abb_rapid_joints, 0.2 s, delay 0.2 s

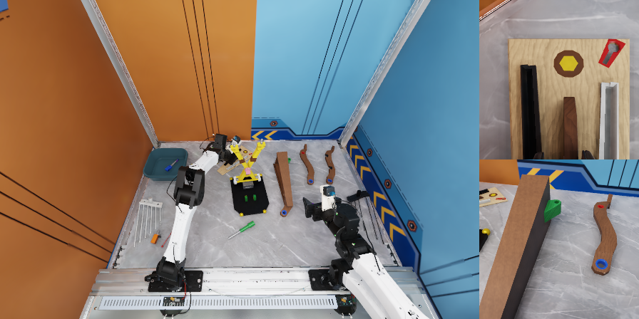R joints 10 32 13 0 0 0, 274 -257 142, 93 16 -34, 18 -98 1, 94. L joints -15 147 122 -23 19 20, 610 84 27, 52 -47 -71, -68 -73 -1, 25. Camera -129 51 876, 64 1 -76, 0 -100 -1
T_ROB_R: MoveAbsJ [9.8,32.0,12.8,0.4,-0.3,0.0], vmax, fine, tool0;
T_ROB_R: g_MoveTo 94.0;
T_ROB_L: MoveAbsJ [-15.2,147.3,121.9,-22.6,19.1,20.2], vmax, fine, tool0;
T_ROB_L: g_MoveTo 24.7;

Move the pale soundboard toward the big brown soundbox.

T_ROB_R: g_MoveTo 94.1;
T_ROB_L: MoveAbsJ [-15.7,149.5,124.6,-23.4,19.2,20.1], vmax, fine, tool0;
T_ROB_L: g_MoveTo 23.8;
